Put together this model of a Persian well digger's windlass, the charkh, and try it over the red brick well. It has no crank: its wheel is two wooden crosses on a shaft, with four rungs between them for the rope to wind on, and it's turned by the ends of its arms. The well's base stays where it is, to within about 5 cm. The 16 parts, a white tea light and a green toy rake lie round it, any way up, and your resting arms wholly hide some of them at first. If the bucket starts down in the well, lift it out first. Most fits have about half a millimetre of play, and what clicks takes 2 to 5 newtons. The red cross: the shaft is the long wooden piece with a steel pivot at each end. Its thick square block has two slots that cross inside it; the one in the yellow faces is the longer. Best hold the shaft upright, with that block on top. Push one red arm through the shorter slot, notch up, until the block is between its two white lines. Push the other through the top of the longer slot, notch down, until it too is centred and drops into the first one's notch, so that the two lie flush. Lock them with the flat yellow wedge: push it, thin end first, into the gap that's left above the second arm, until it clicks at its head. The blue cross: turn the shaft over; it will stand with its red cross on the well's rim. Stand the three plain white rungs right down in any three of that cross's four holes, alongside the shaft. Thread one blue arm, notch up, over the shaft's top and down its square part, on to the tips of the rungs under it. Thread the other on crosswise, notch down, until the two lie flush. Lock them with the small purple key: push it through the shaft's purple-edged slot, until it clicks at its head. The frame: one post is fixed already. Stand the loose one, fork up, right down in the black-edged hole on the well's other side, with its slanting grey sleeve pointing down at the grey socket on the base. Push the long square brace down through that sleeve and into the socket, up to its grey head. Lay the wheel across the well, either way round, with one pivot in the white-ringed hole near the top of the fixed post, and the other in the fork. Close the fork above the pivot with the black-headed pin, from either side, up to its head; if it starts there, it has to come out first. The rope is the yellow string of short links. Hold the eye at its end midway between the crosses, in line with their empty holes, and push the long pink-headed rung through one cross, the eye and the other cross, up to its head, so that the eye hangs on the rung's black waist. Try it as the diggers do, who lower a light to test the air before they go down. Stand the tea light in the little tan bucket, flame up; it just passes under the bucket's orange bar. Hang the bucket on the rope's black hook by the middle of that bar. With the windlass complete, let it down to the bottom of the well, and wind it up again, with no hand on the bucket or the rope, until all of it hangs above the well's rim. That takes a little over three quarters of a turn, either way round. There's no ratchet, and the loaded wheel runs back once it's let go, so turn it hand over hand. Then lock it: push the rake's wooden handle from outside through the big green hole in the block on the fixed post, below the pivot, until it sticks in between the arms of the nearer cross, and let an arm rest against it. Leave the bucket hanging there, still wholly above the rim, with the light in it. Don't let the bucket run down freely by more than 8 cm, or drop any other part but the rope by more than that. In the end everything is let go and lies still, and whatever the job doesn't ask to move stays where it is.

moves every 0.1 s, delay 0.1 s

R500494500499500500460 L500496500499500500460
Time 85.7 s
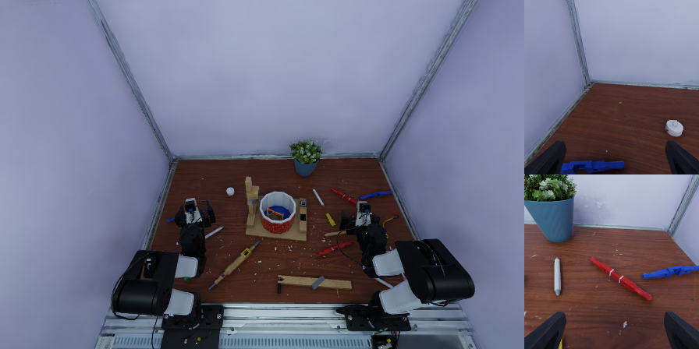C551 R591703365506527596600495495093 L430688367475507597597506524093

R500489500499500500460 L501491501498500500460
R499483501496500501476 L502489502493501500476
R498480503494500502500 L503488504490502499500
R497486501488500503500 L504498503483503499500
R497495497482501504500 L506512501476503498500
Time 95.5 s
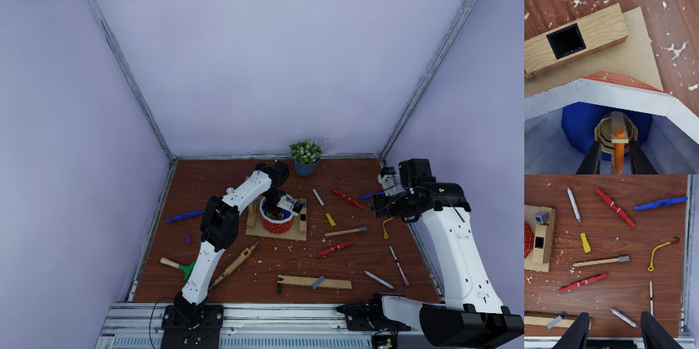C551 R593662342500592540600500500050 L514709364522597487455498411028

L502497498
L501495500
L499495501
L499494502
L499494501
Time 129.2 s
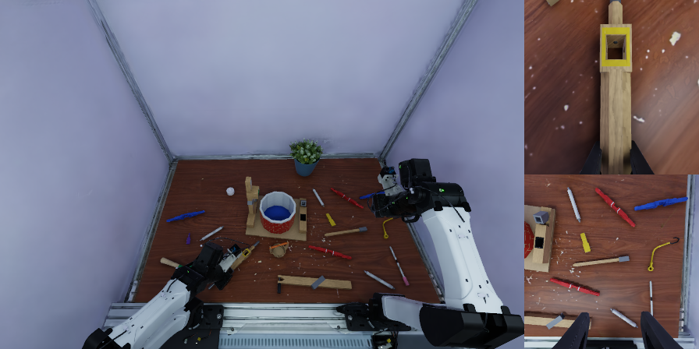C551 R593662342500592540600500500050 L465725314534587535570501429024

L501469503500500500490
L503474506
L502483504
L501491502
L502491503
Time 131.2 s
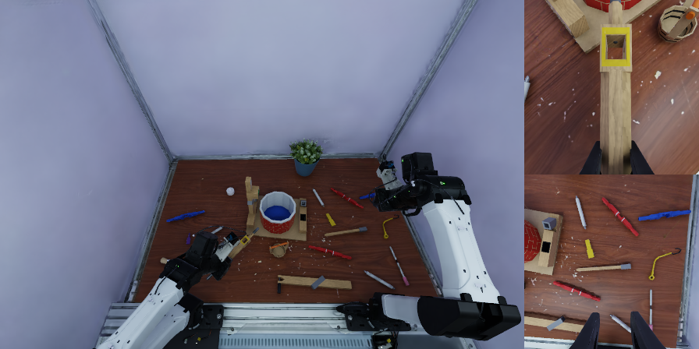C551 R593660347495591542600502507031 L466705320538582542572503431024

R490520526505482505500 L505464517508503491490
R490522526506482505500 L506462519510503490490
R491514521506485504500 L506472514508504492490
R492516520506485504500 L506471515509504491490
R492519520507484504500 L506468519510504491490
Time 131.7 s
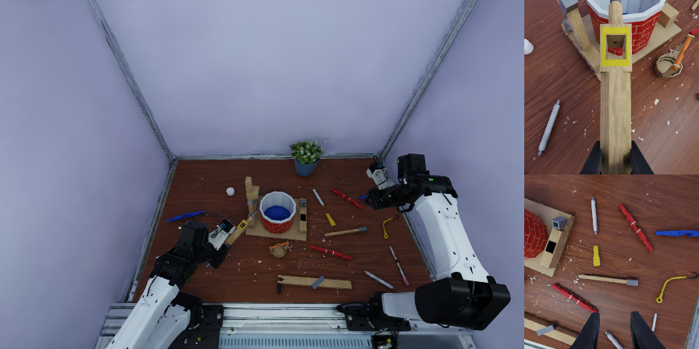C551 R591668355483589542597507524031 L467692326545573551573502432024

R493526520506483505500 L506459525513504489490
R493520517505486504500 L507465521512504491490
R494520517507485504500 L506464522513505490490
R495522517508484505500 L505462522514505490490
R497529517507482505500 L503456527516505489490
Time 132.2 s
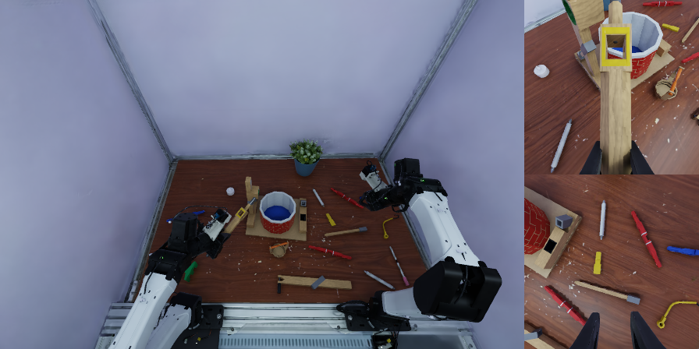C551 R590677360473587542592509539031 L467681333552563558574501432024

R496522514506485505500 L505463522514505491490
R498523515508484505500 L505462523515506491490
R500525515510483506500 L504462525516507490490
R502529515510483506500 L502460527516506489490
R506532517511483507500 L502457531518507489490
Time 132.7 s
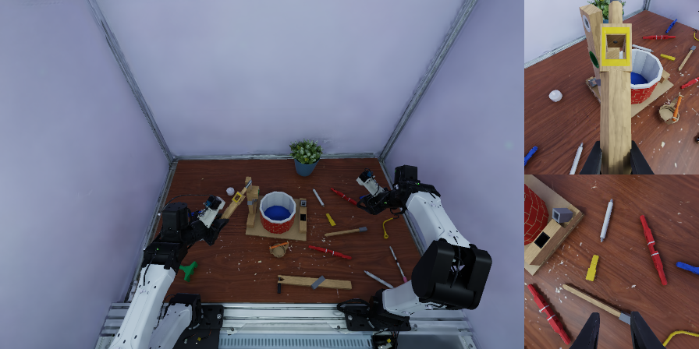C551 R592689364463583541584511553031 L466669342559550564573501432024

R510530519513483508500 L503458533518508489490
R513528520515483508500 L502457534519508488490
R516526520516485508500 L503462537518508488490
R517523520517487508500 L504467539518508488490
R520521521518488508500 L504470542517508489490
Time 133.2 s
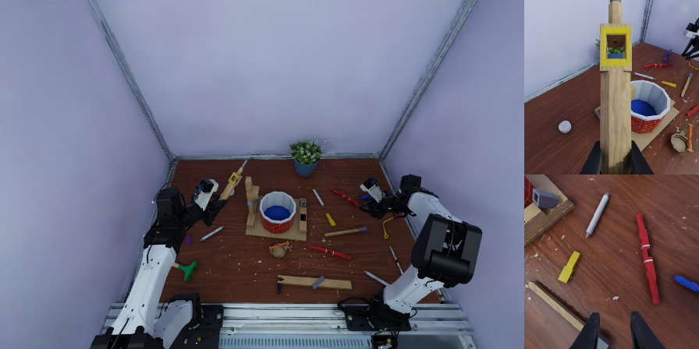C551 R600703371451576544575510566031 L466660355567533566570500429024

R512513516515490507500 L503473531515506491490
R513511519515492506500 L504476531516505492490
R516509523517493505500 L506479532516505492490
R515507521515495505500 L505484529514505493490
R509511516511496504500 L507489529513504494490
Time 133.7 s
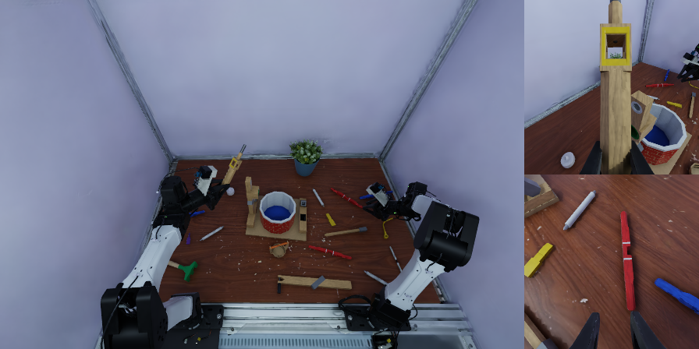C551 R609713377444566550570504572031 L467657369573519566567499426024

R501509512509497504500 L510487526514504494490
R497506511507497504500 L510487522513504495490
R496503507505497504500 L510489519512503495490
R495500503503497504500 L509489516512502496490
R494498501502497504500 L509490515512502496490
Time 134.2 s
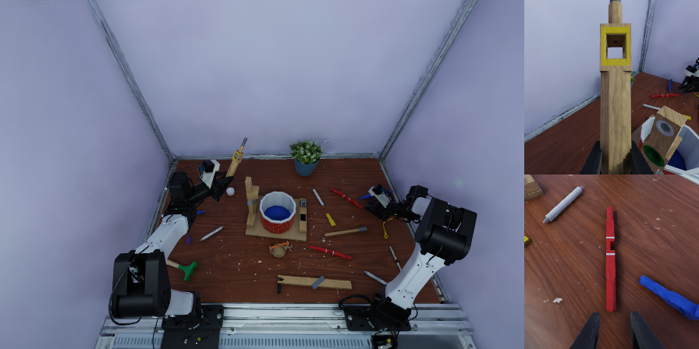C551 R612717380444562554569500572031 L470659379575510565565499424024

R494498501502498504500 L507491513510501497490
R494498501502498504500 L505492511509500498490
R495498501501498504500 L504491510509500498490
R495499500501498504500 L504492510509499498490
R496500499500499503500 L504495510508499498490
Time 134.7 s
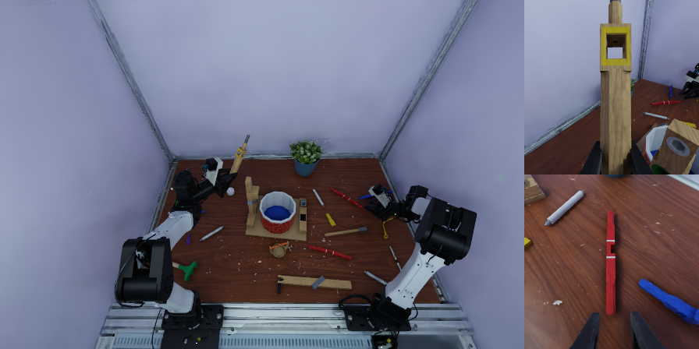C551 R611717381442560555568499573031 L473659383577504564564502423024

R497500499 L504496509507499498490
L502496507506499498490
L500495505506499499490
L499494504506499500490
L499494503505499500490
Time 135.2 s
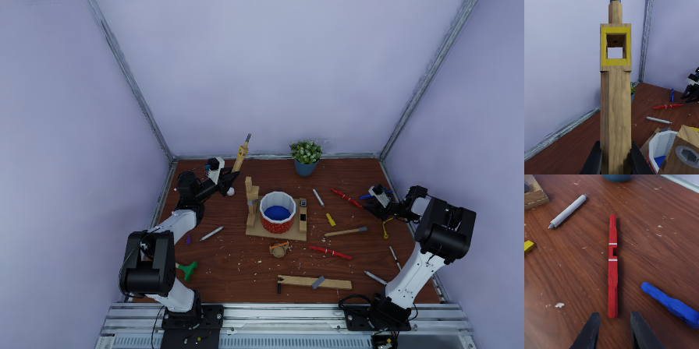C551 R611716381441559555568500574031 L474659385577500564564502423024

L499496503504499500490
L499497503504499500490
L499498502503499500490
L499498501
hold
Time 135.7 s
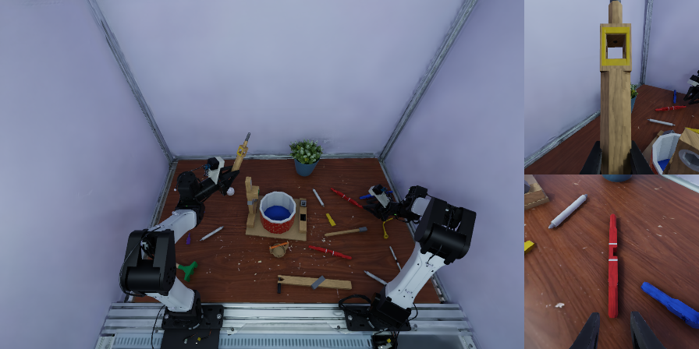C551 R610716381441559555568500574031 L474658385577498564564505424024

hold
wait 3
R497505504
R494510508501500500500
R493512510502501499500
R493513510
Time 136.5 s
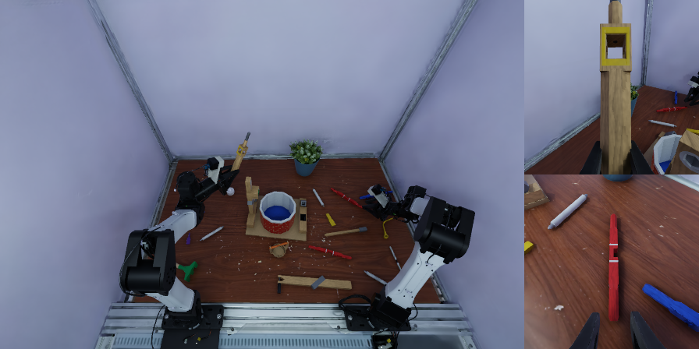C551 R609718381440559554568501574031 L474657385576497564564506424024

R496511508
R498510508
R500508506
R499509504500501499500
R498510503
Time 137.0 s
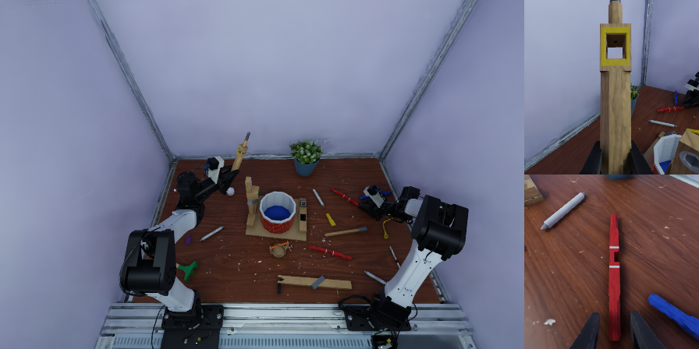C551 R607721384440558555568500574031 L474657385576497564564506424024

R497511503
R496511502499500499500
R498508502
R500506502
R502503502
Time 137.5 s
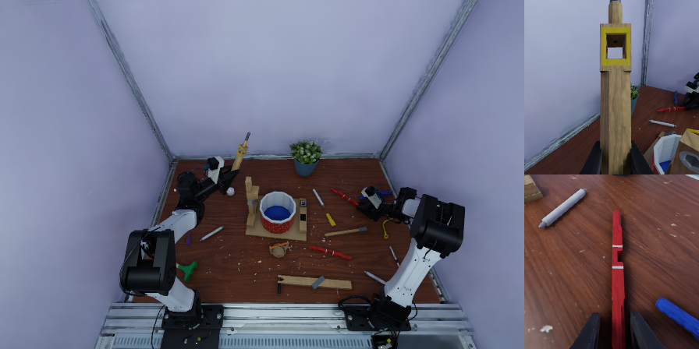C551 R606723384439558554567501574031 L474657385576497564564506424024

R502503502
R502503503
R501503502
R501502502
hold
hold
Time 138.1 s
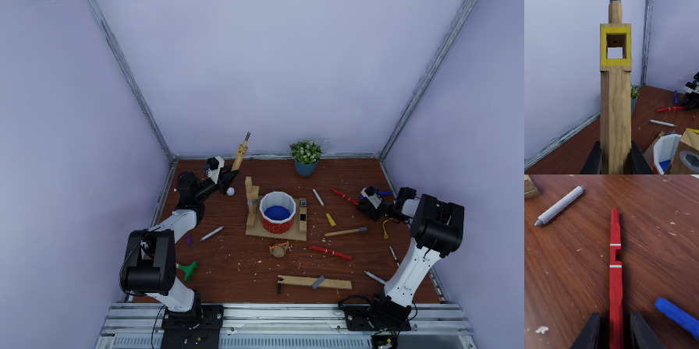C551 R606724384440558555568500574031 L474658385576498564564505424024

hold
hold
R500501500500500500469
R500501500500500500469
R500501500500500500488
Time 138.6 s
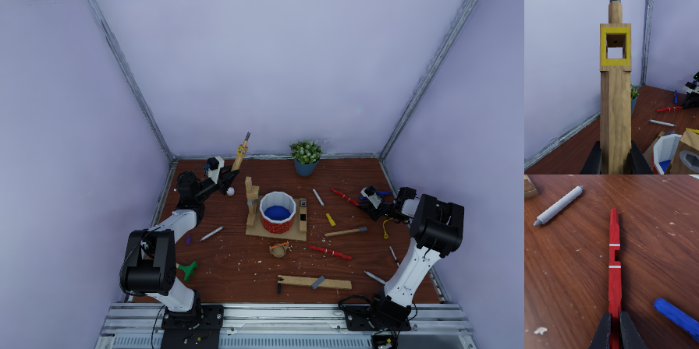C551 R606724385440558555568500574011 L474658385576498564564505424024

R500501499500500500490
R500501499500500500490
R500501499500500500490
R499491498499500500490
R499481497498500501490
R499473498
R500465500500500500490
R501467502
R501471503504500499490
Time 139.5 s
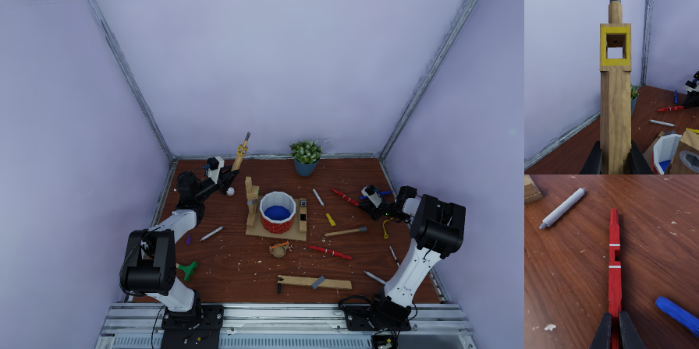C551 R606722384440560553568503573011 L474658385576498564564505424024

R500478503503499500490
R500481502
R500481503503500500490
R501481504504500499490
R501482504504499499490
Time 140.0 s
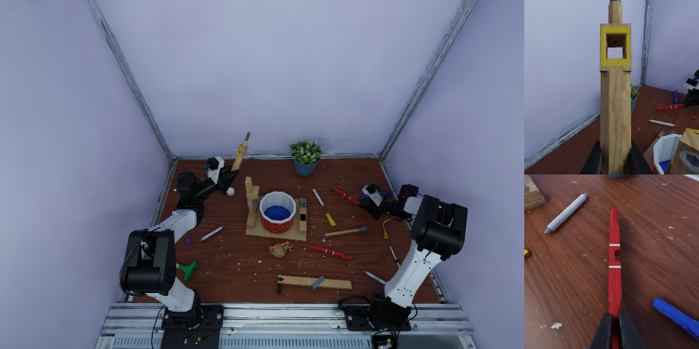C551 R606719383440560553568503573011 L474658385576498564564505424024

R501487503503499500490
R500494501
R498499499
R498500498
hold
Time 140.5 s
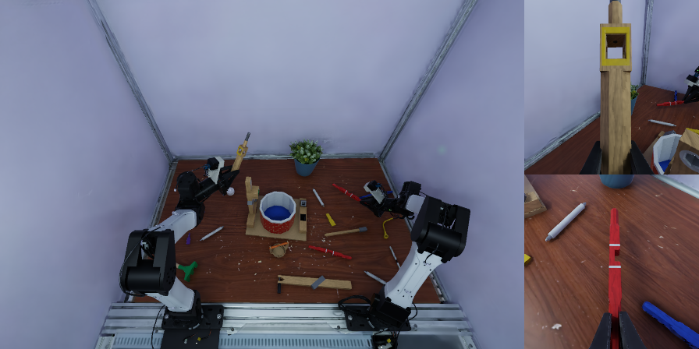C551 R606715385441559555568501573011 L474658385576498564564505424024

hold
hold
hold
hold
hold
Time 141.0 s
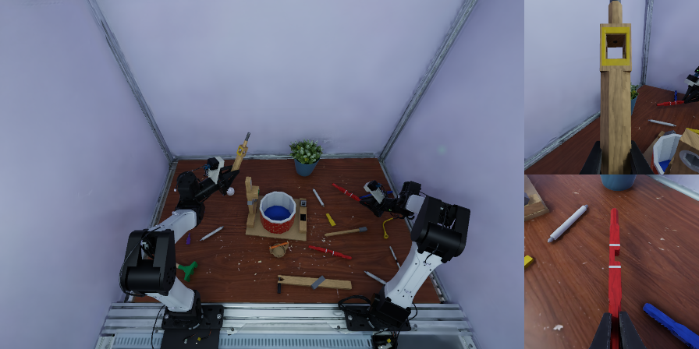C551 R606715385440558555567501574011 L474658385576498564564505424024

hold
R494490499500500498490
R489479499501499497490
R473467498502497492490
R459463498503496488490
R455471495502497487490
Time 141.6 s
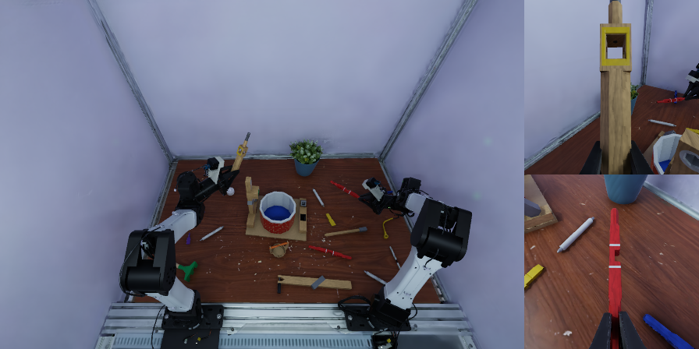C551 R600707385440558555564494576011 L474658385576498564564505424024

R460480495501499488490
R469488497501502488490
R484495501500504490490
R483493502502504490490
R480490503505504489490
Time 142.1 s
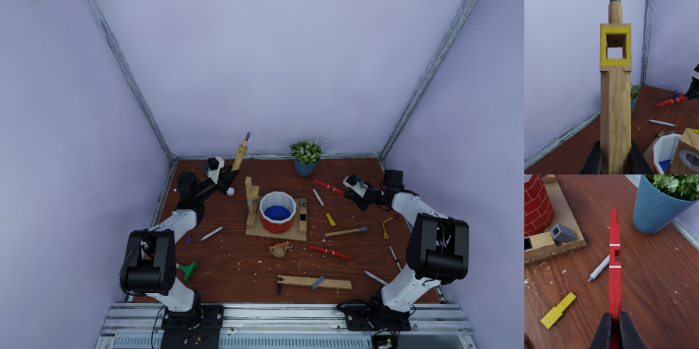C551 R582696381443563553556483581011 L474658385576498564564505424024

R476488501506503489490
R471483502508503489490
R473481504509504489490
R480485505508505490490
R480484505509506491490
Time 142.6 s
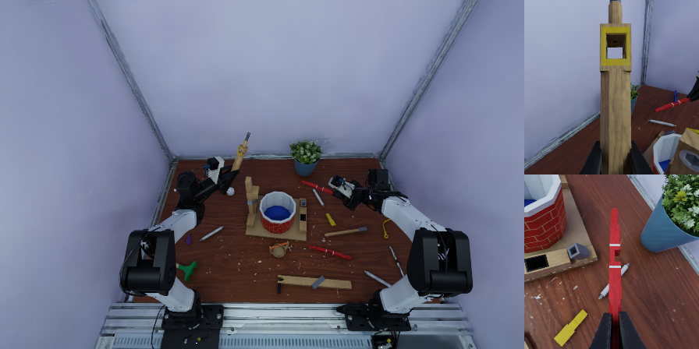C551 R568690379447565555549471582011 L474658385576498564564505424024

R479483504510507491490
R482485504509507492490
R479480505511507493490
R478477505513508493490
R473473502515508493490
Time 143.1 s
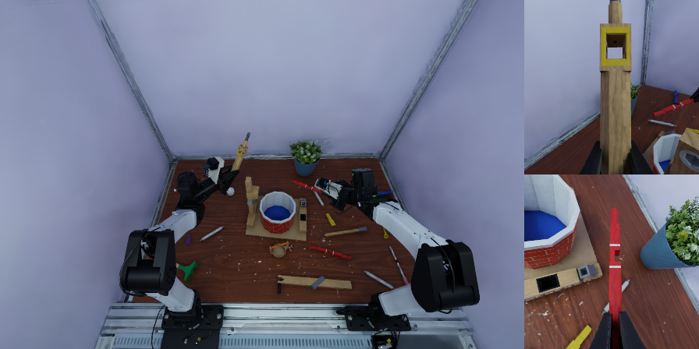C551 R556684376452564560545459580011 L474658385576498564564505424024

R470469501516508494490
R474467503516510495490
R477468503516511496490
R479467503516512497490
R480463503517512498490
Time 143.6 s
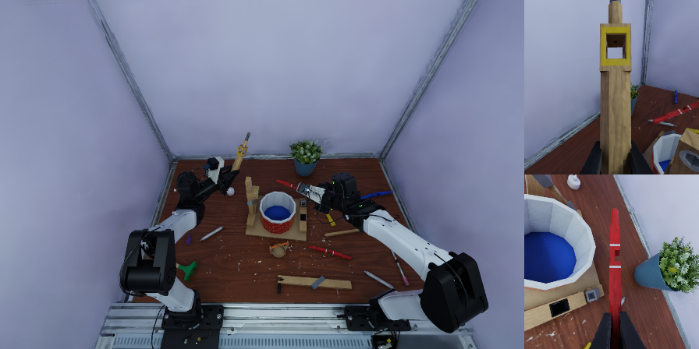C551 R540676370456560567539445574011 L474658385576498564564505424024

R481460503518513499490
R481456503518513500490
R482453502518513501490
R483450502519514502490
R485451500519514502490
